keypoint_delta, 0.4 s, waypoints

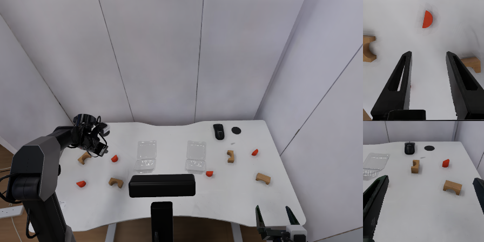R 298 649 177, 2 9 100, 100 2 -2, 92. L -361 719 455, 6 93 36, 90 11 -42, 36. Camera 891, 0 75 66, 100 0 0

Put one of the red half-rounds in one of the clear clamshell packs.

L494603560502507444515520451
